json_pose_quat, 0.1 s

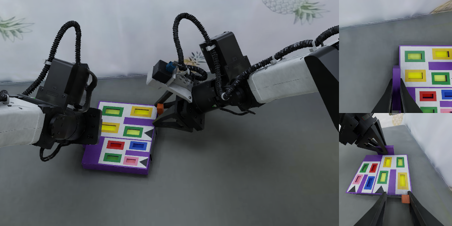R 358 15 47, 11 82 -56, 99 -16 -5, 42. L 341 164 40, 50 -15 -85, -21 -98 5, 12. Camera -183 35 808, 58 -4 -81, -7 -100 0
{"right": {"position": [0.358, 0.015, 0.047], "rotation": [0.318, -0.680, -0.564, -0.344], "gripper": 0.042}, "left": {"position": [0.341, 0.164, 0.040], "rotation": [0.054, 0.957, -0.094, 0.268], "gripper": 0.012}}

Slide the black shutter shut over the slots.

{"right": {"position": [0.359, 0.022, 0.045], "rotation": [0.289, -0.693, -0.557, -0.356], "gripper": 0.026}, "left": {"position": [0.344, 0.174, 0.030], "rotation": [0.022, 0.959, -0.089, 0.268], "gripper": 0.000}}
